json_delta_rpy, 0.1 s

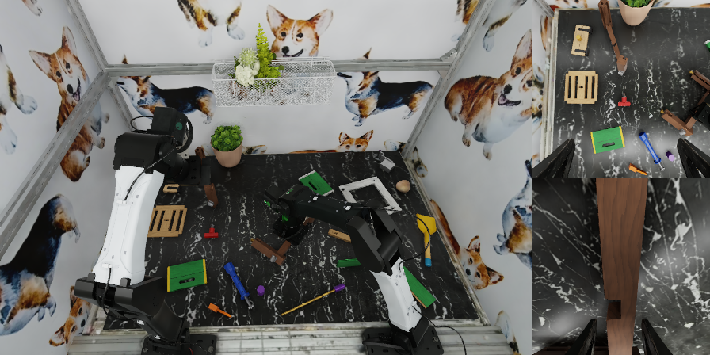R 310 -20 28, 0 0 -100, -62 -78 0, 42. L 335 257 351, 49 0 -87, -1 -100 -1, 94. Camera -130 61 891, 64 -1 -76, -3 -100 -1

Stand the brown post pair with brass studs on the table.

{"right": {"grip": 0.43}}
